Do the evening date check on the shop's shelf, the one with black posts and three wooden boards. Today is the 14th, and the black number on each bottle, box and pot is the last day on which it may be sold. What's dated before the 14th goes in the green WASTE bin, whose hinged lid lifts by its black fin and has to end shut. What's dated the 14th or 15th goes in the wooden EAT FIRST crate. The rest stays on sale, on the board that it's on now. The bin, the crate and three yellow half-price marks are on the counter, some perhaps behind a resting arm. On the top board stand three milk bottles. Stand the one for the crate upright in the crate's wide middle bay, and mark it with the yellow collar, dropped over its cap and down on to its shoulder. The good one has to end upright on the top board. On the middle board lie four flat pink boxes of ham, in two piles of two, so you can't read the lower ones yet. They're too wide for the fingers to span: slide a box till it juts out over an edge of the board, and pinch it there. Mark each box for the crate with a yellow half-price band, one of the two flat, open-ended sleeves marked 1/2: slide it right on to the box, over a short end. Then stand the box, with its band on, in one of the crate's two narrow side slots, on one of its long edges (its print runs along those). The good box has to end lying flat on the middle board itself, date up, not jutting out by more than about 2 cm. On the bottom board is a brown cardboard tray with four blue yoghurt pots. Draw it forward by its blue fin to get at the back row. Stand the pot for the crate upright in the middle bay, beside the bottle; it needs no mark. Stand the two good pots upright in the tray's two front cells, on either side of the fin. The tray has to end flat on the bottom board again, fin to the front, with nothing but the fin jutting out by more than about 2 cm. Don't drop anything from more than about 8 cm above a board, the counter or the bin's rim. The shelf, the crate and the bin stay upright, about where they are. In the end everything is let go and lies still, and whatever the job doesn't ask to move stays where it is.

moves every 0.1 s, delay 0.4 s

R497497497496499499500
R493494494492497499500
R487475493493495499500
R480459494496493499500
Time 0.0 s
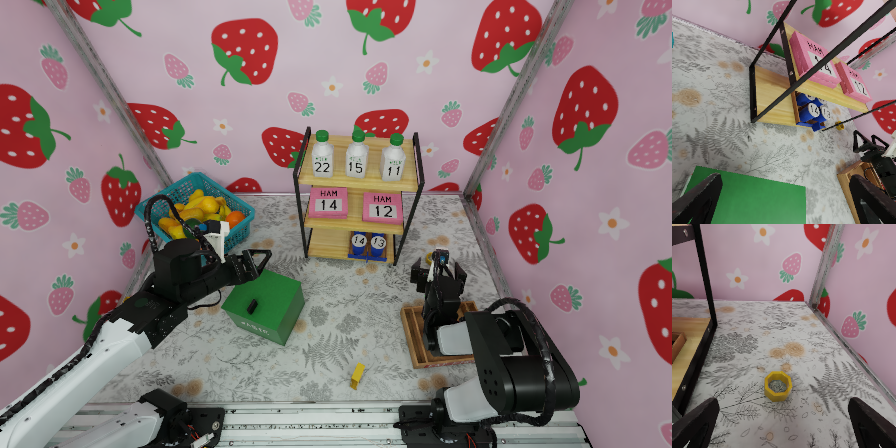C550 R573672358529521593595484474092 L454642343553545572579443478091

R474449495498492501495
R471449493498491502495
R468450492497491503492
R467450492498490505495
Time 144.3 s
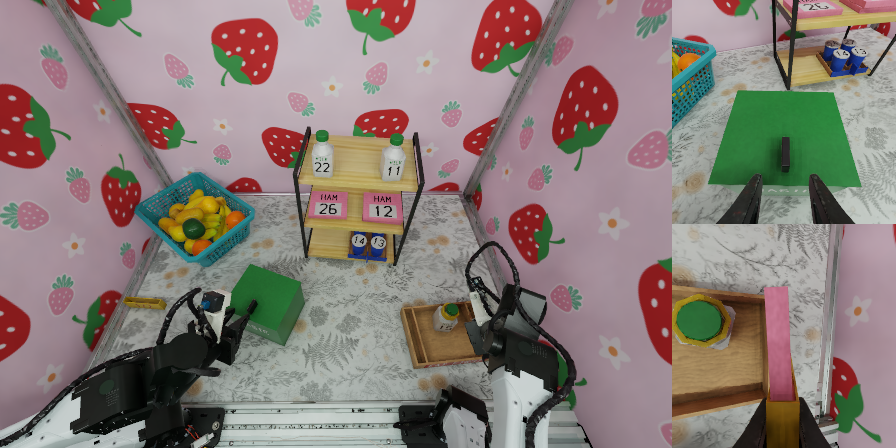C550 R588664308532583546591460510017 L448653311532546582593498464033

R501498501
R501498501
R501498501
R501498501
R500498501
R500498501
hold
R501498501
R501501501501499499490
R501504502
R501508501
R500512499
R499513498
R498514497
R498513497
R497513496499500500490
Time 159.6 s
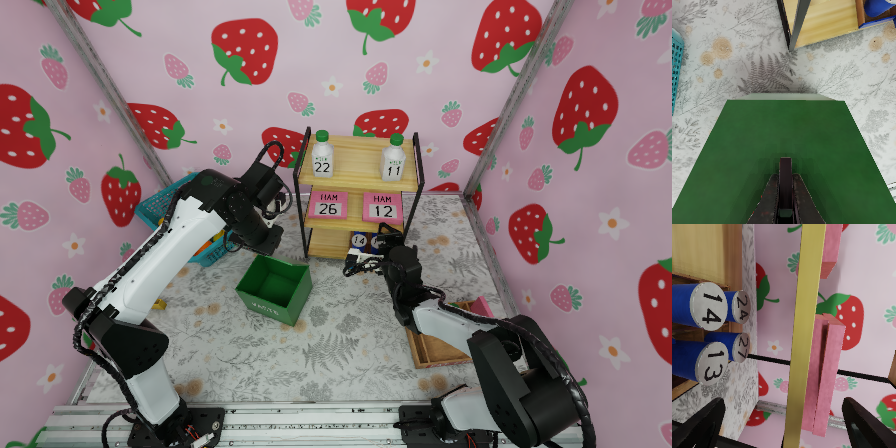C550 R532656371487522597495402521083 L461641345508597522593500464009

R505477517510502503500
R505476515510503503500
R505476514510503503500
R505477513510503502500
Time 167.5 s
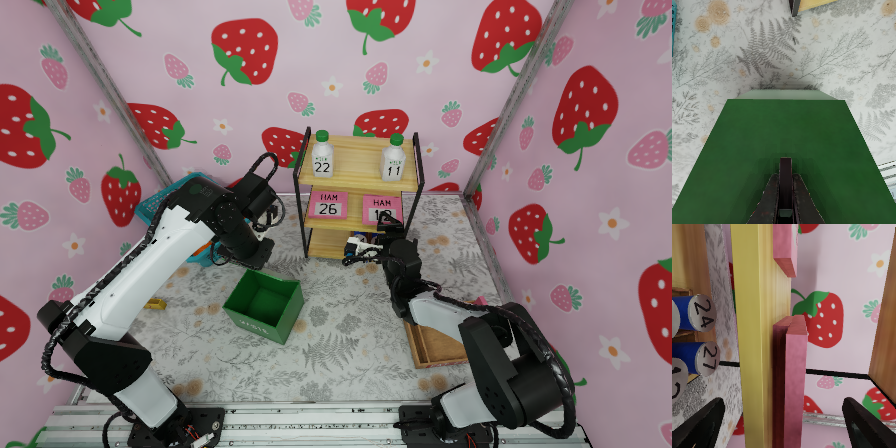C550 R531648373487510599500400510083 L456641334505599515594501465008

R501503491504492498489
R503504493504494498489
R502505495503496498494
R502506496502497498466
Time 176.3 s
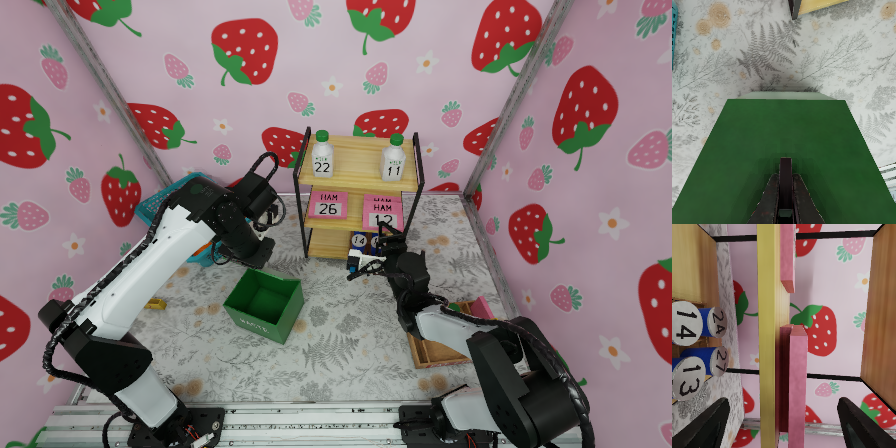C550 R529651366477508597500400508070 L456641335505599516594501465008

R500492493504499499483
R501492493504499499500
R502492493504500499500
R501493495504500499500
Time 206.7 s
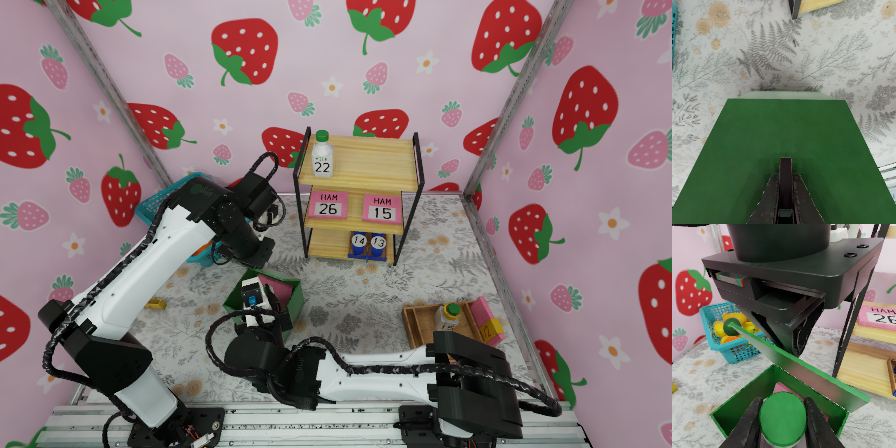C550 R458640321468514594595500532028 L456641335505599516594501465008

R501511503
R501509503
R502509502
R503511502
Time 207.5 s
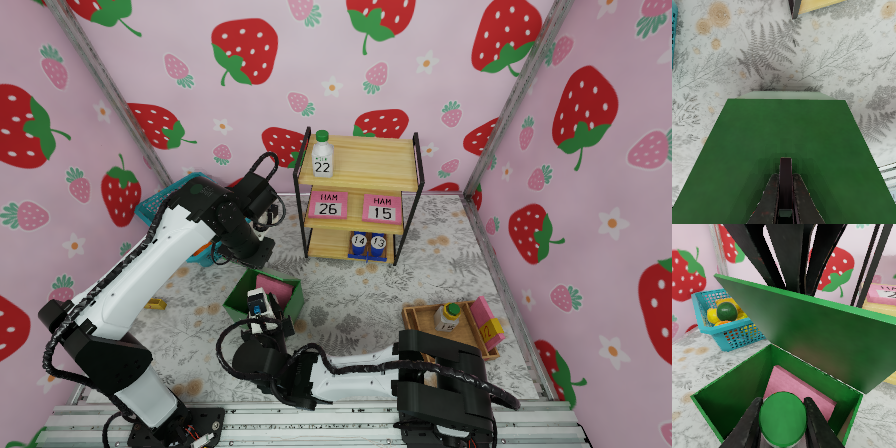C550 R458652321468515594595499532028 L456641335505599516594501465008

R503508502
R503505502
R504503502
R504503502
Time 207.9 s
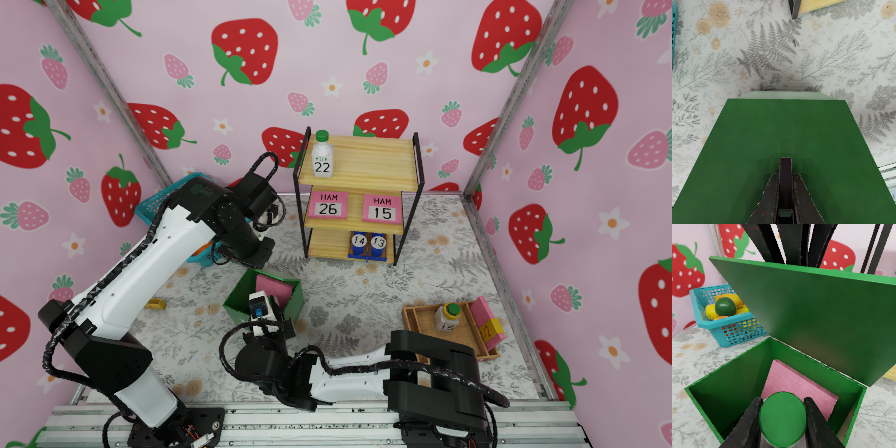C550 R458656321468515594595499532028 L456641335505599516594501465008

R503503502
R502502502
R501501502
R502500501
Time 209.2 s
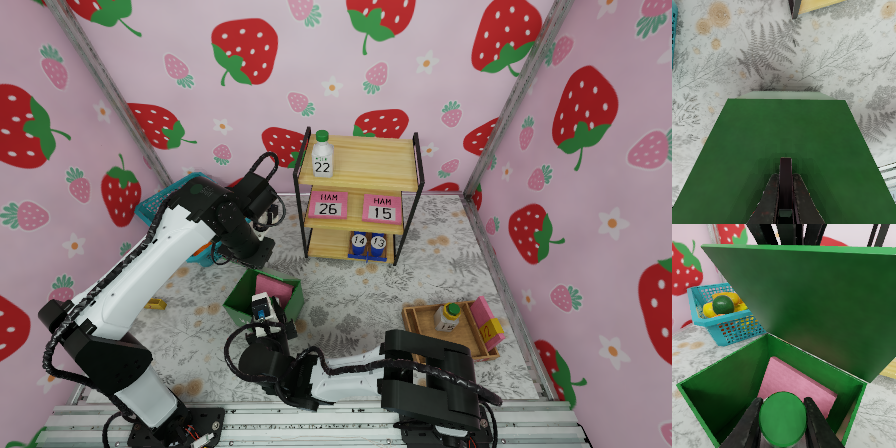C550 R459657321469514594595499532028 L456641335505599516594501465008

hold
hold
hold
hold
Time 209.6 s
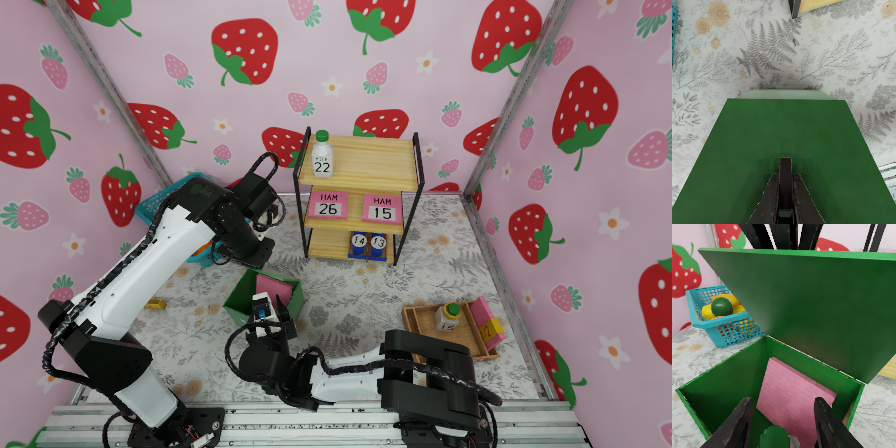C550 R459657322470514594595500531043 L456641335505599516594501465008

hold
R507498489499501499500
R515495478499503498500
R528490474499506501500
R538485472500507505500
R547490490500509508500
R550497507500511510500
R543501514500510509500
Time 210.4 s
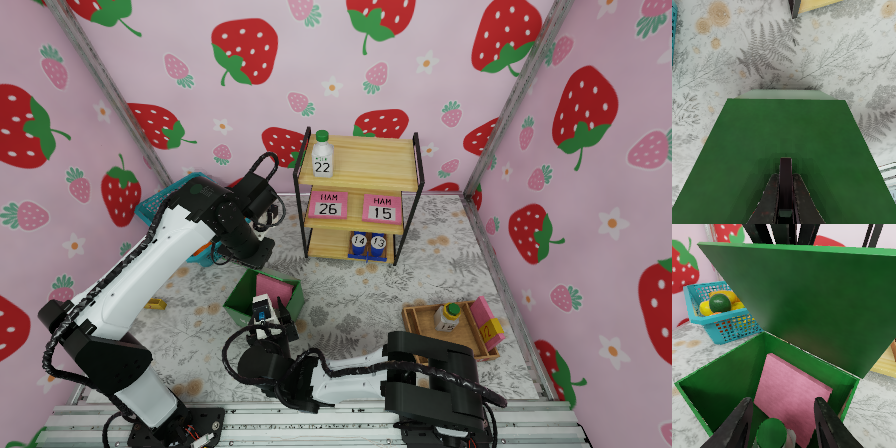C550 R461656317470515594595498530043 L456641335505599516594501465008

R540504519500510509493
R539504521501510509493
R541505523501510509500
R530503516501507508500
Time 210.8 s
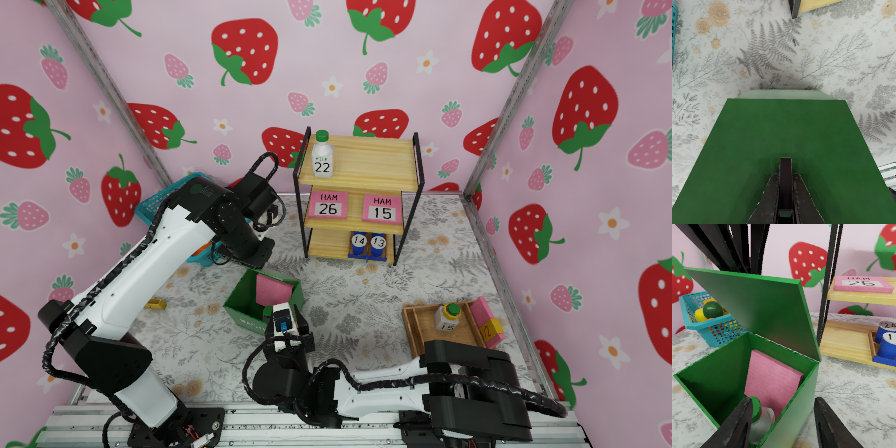C550 R474654316476514596597504524043 L456641335505599516594501465008

R526505516500506507494
R525509518499505506494
R531516522499507504500
R524514517499505503500
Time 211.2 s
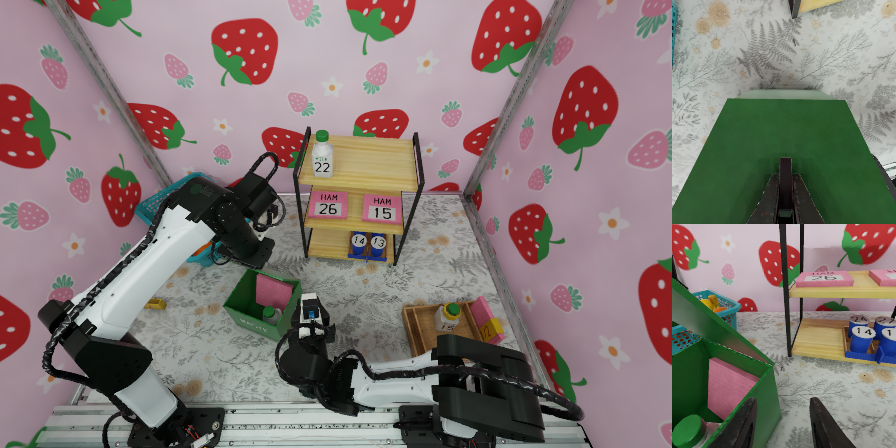C550 R486657324486513598599508513037 L456641335505599516594501465008

R519515517498503501495
R518519520497502499495
R523526526495503497500
R517524518496502496500
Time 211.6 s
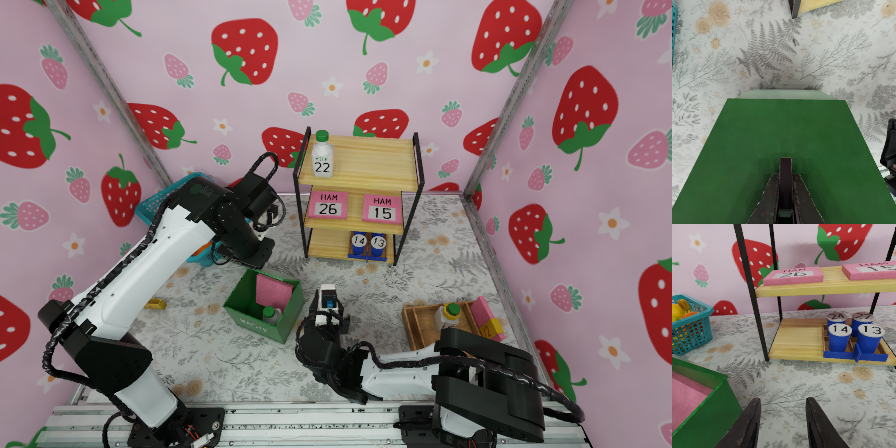C550 R495661330494514599599509505031 L456641335505599516594501465008

R517522517496501496500
R520521518496501496500
R526524523495502495500
R522521519496502496500
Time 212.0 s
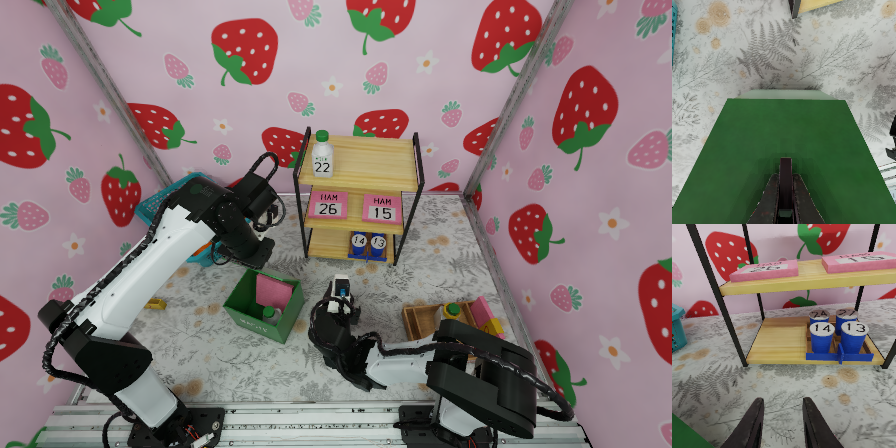C550 R503665338501517599600508498027 L456641335505599516594501465008

R519521517496501497500
R519520517497501498500
R521520518497501497500
R520518516497501498500
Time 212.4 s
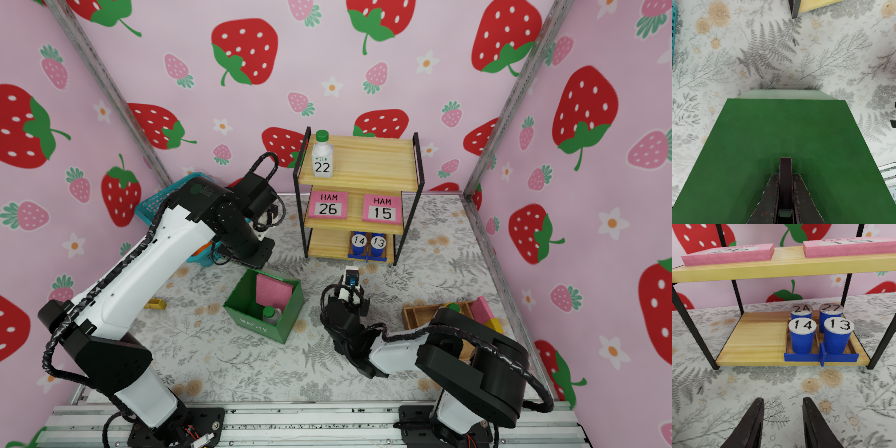C550 R511671346507521598600504492027 L456641335505599516594501465008

R510511509
R505510507499499499500
R504511507
R506513508
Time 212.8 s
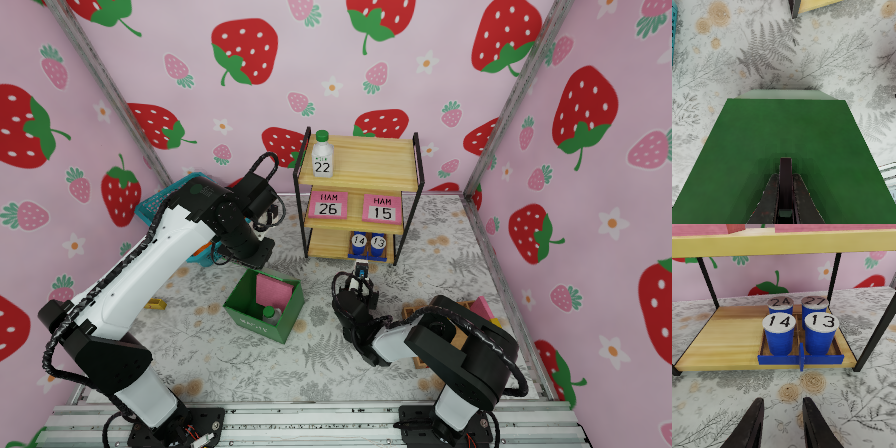C550 R518676352511525596599501488027 L456641335505599516594501465008

R505509508
R503506507500499501500
R502505506
R502505506500500500500
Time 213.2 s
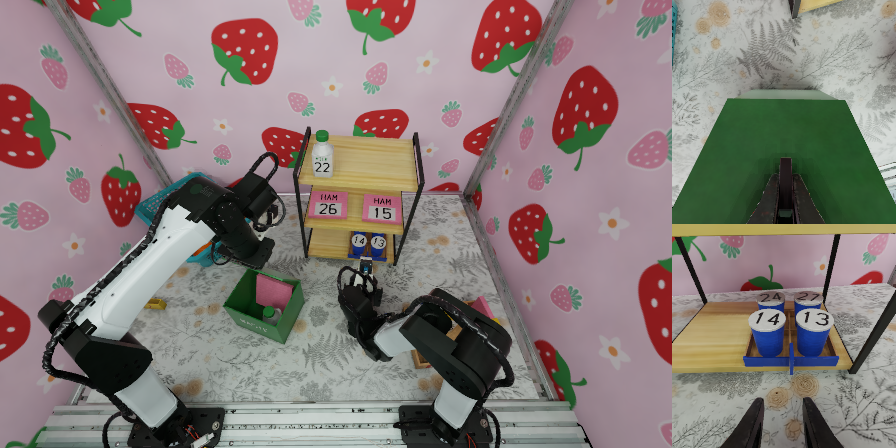C550 R521679354512526596599499487027 L456641335505599516594501465008

R502506507
R500504506
R499502505
R497499503
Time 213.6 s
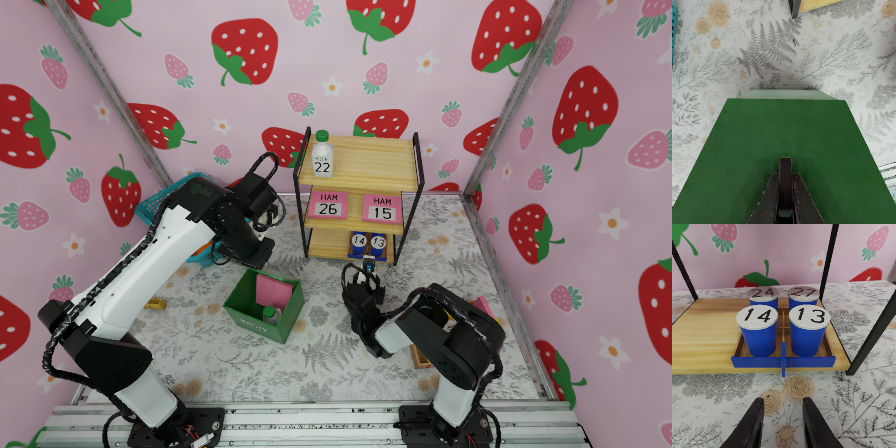C550 R523681356513527595599499487027 L456641335505599516594501465008

R497498503
R497499503
R497499503
R498499502
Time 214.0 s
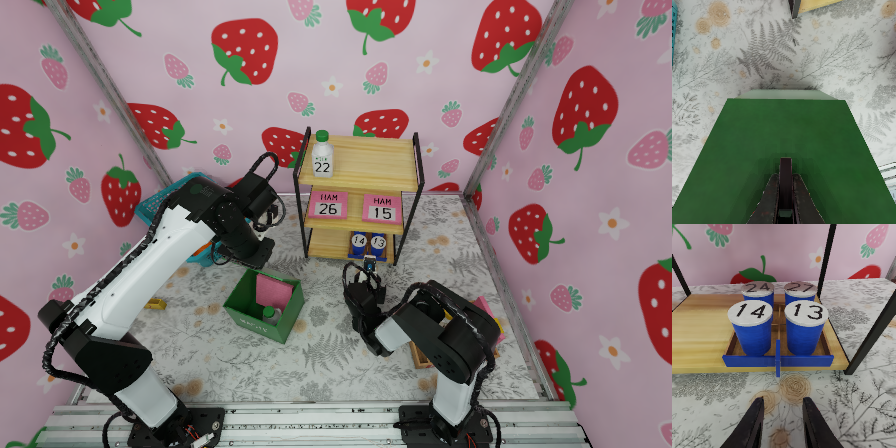C550 R524682357514528595599498486027 L456641335505599516594501465008

hold
hold
hold
hold
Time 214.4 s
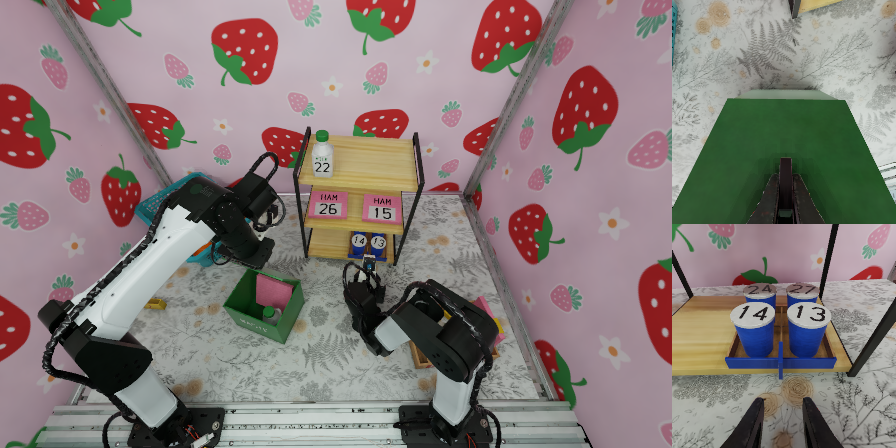C550 R523682358513527595599499487027 L456641335505599516594501465008

hold
hold
R500503508500499500500
R499504516501498501500
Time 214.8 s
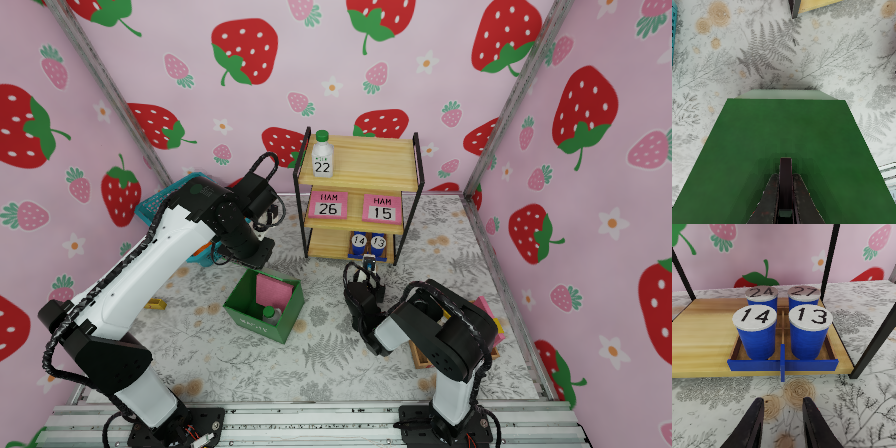C550 R523682358512526596599499487027 L456641335505599516594501465008

R500505522
R499504521
R498501515
R498500512501499500500
R499500510
R500501510
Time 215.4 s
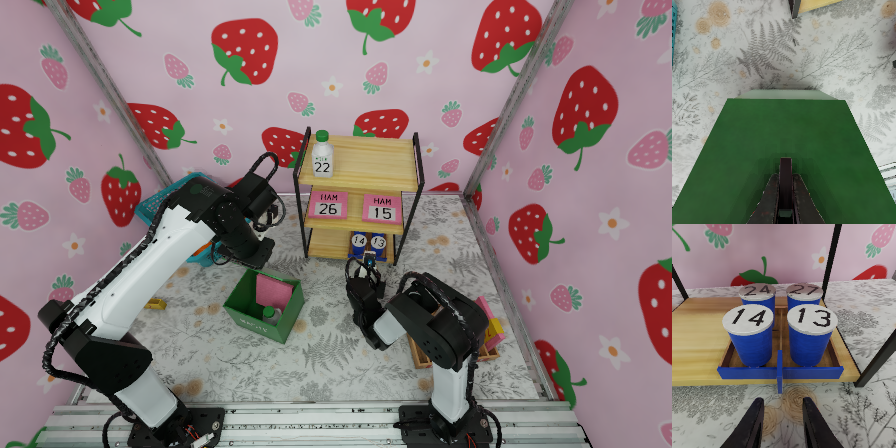C550 R524685363513527596599499487027 L456641335505599516594501465008

R500502508
R500502507
R500501508
R500500509
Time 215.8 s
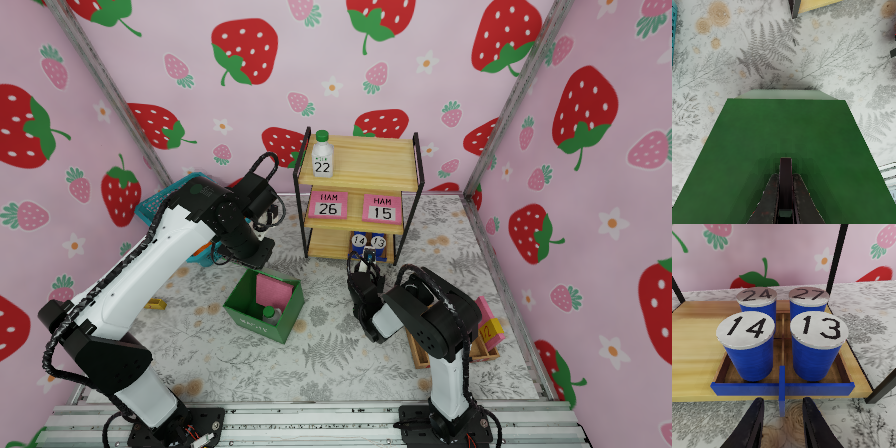C550 R524685367512526596599500487027 L456641335505599516594501465008

R500500507
R499499504
R498499502
R498499501
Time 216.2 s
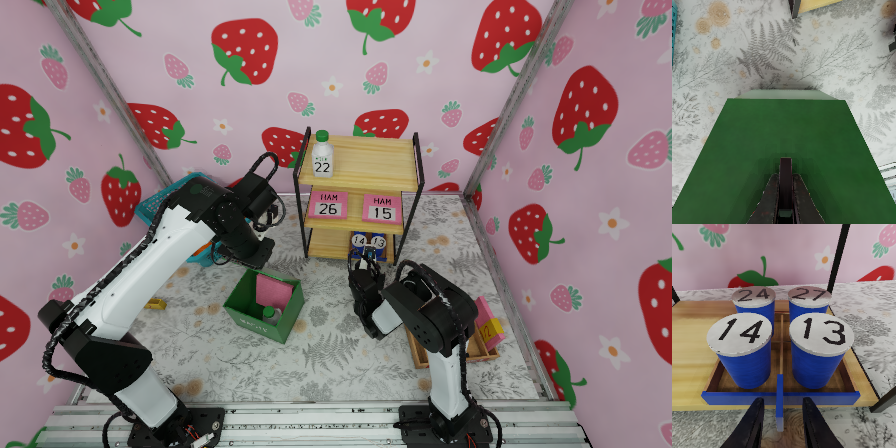C550 R525686370513526596599499487027 L456641335505599516594501465008

R499499501
hold
hold
R499499500500501501473
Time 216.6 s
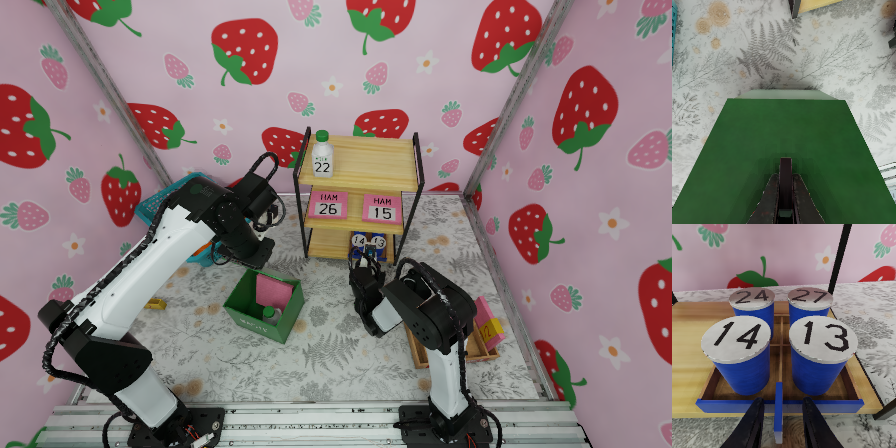C550 R525686371512526596599499488027 L456641335505599516594501465008

R500499500500501500473
R500500500500501500491
hold
hold
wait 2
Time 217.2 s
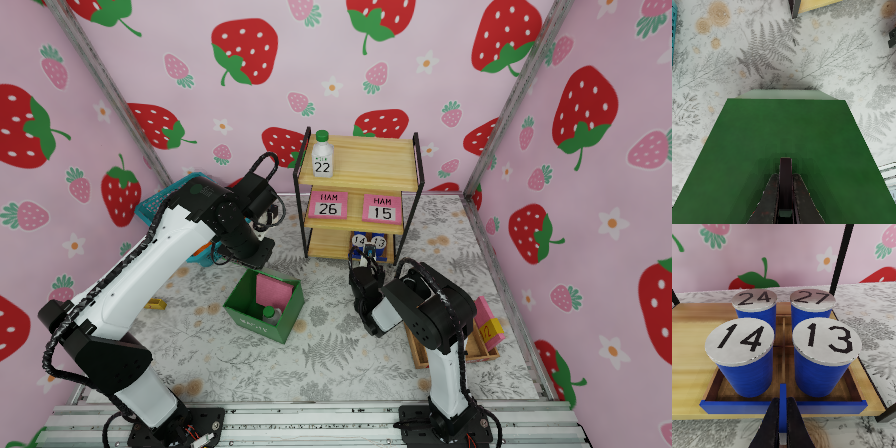C550 R524686371512526596599499488004 L456641335505599516594501465008

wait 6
R502497494
R502493488499502500497
R502491479
R502489470500502501497
R500490464
R498490462
R498491459502501502497
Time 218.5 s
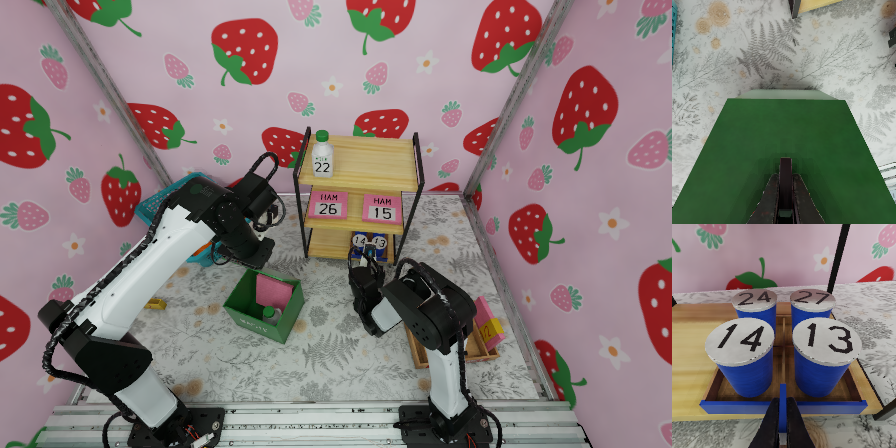C550 R525686370514526596599499486004 L456641335505599516594501465008

R498492458502502502497
R500494456502502502497
R501495456501503502497
R504496455501504501497
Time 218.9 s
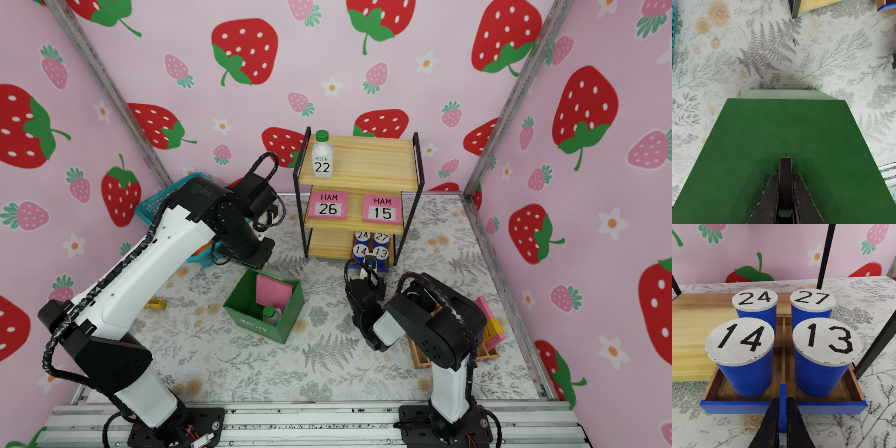C550 R524685357515528595599498485004 L456641335505599516594501465008

R506497454500504500497
R509498468501504500497
R514498469501505500497
R516498470502506500497
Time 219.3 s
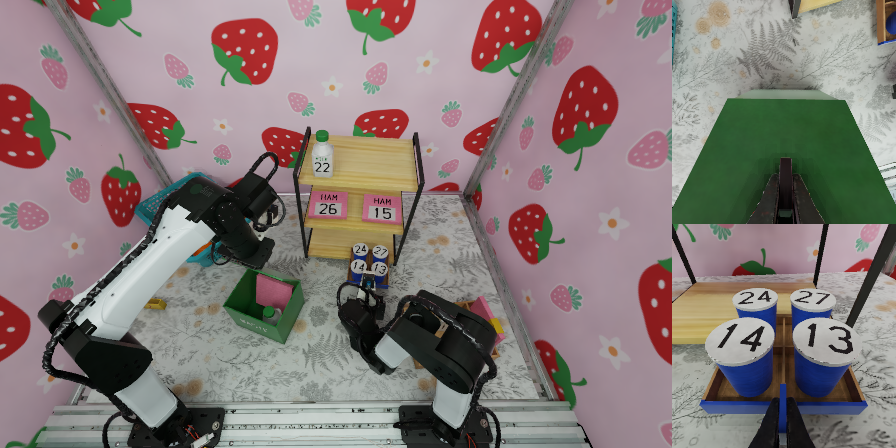C550 R522685343514528595599498486004 L456641335505599516594501465008

R516495474503506500497
R515495477504505502497
R519497480504505502497
R518498484503504501497
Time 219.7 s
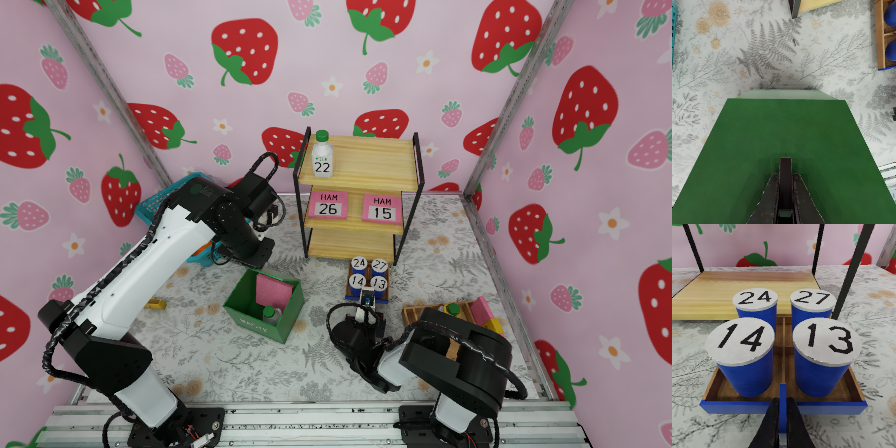C550 R522686333514529595599496486004 L456641335505599516594501465008

R512499490504503502497
R507501496505503503497
R506504497504502501497
R507505497504502500497
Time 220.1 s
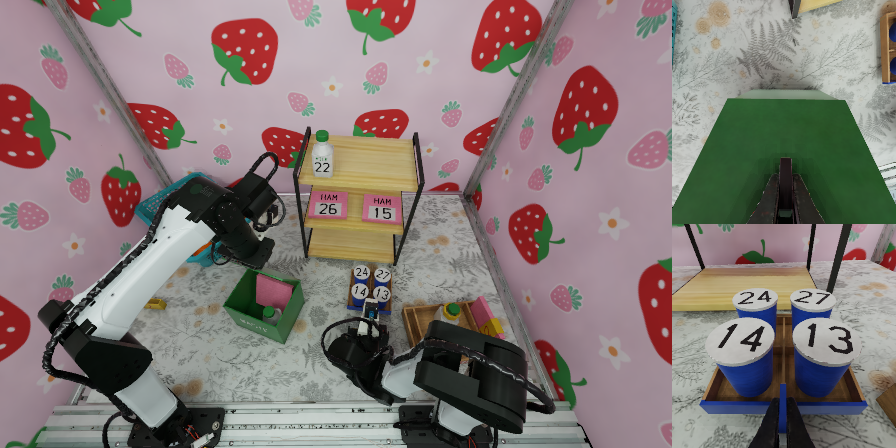C550 R523687326513530595599499487004 L456641335505599516594501465008

R507503498504503500497
R507500498504503500497
R507501498503502499497
R507503498503502499497
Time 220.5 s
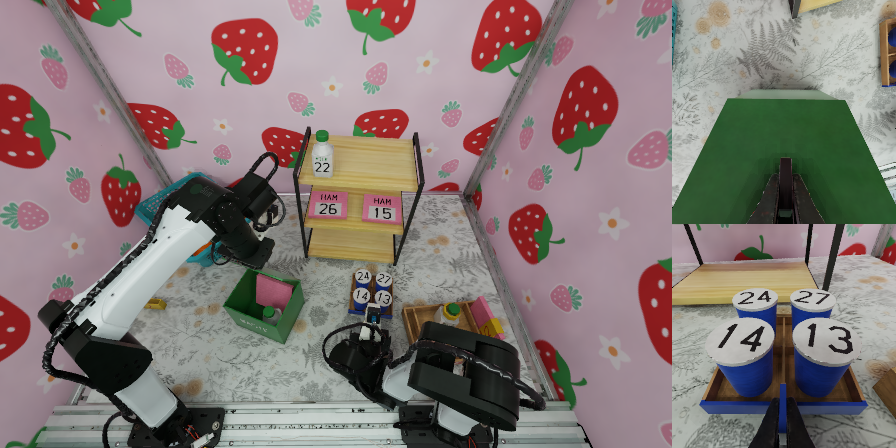C550 R524690326513530595599500486004 L456641335505599516594501465008

R507505497502502498497
R507504497
R507503497
R507502497
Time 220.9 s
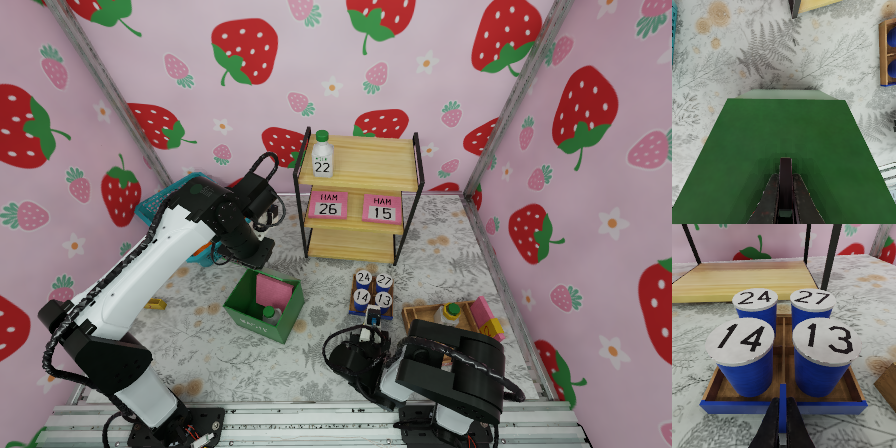C550 R524690326514528595599500485004 L456641335505599516594501465008

R507502497
R507502497
R507502497
R507502497
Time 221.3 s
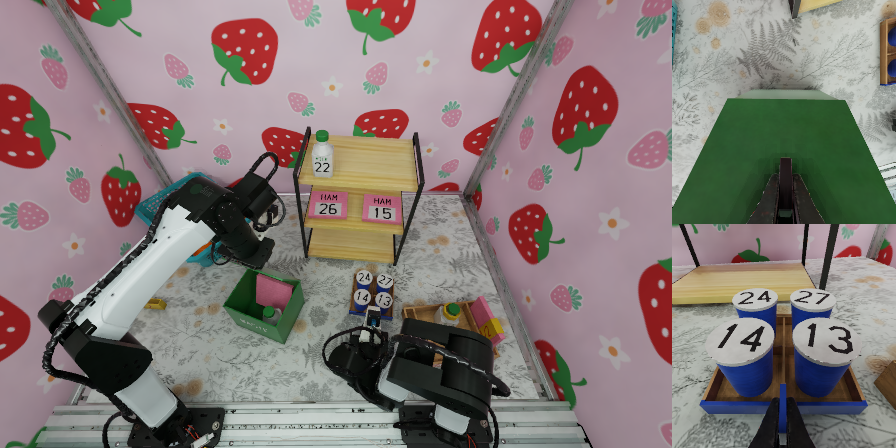C550 R524691326515527595599500485004 L456641335505599516594501465008

R505502498
R503502498
R501501499
hold
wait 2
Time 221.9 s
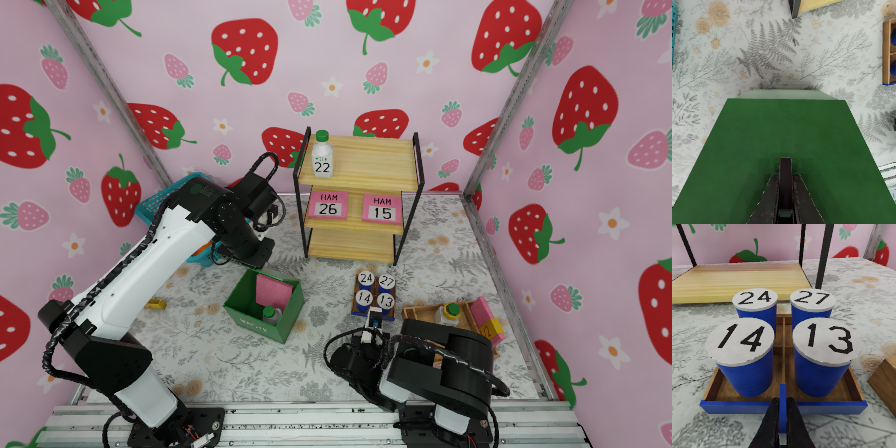C550 R526691325516526595599500484004 L456641335505599516594501465008

hold
R501501500500500499523
R500501500500499499523
R500501500499499500517
hold
R498500501
R498500501
